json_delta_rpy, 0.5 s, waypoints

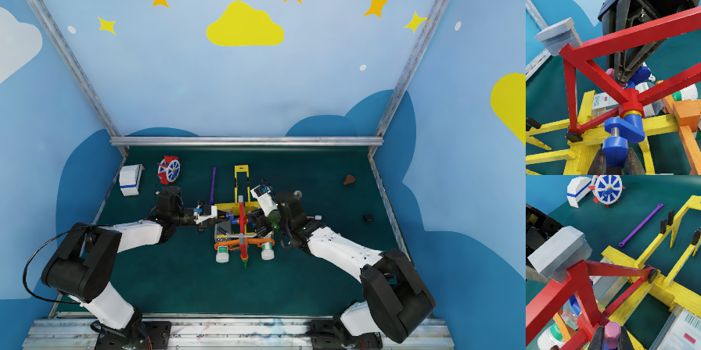R 317 -31 143, 47 72 -51, 70 -66 -28, 10. L 322 59 126, 16 -95 -26, -94 -7 -33, 15. Camera -99 -61 871, 63 -1 -78, -1 -100 0

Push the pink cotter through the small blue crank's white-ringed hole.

{"right": {"position": {"x": -0.8, "y": -1.5, "z": -7.1}, "rotation": {"roll": -0.6, "pitch": 0.2, "yaw": -0.9}, "grip": 0.00}, "left": {"position": {"x": 2.3, "y": 2.2, "z": -0.1}, "rotation": {"roll": 0.2, "pitch": 0.3, "yaw": 0.2}, "grip": 0.00}}
